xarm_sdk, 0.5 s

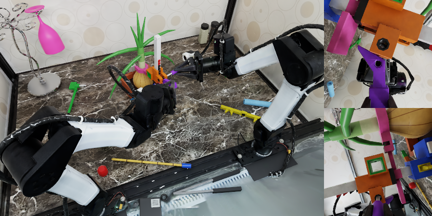R 319 -95 185, 19 98 -11, -22 -7 -97, 13. L 239 -41 202, 72 -68 -16, 31 11 95, 19. Camera -237 166 730, 59 -21 -78, -34 -94 0
right.set_servo_cartesian([319.2, -95.4, 184.9, -96.6, 11.4, -12.4])
right.set_gripper_position(120)
left.set_servo_cartesian([238.6, -40.6, 202.3, 99.3, 16.7, 49.2])
left.set_gripper_position(174)

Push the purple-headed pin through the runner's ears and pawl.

right.set_servo_cartesian([319.2, -95.3, 184.9, -96.6, 11.6, -12.4])
right.set_gripper_position(0)
left.set_servo_cartesian([248.8, -37.0, 199.5, 100.3, 16.6, 49.5])
left.set_gripper_position(0)
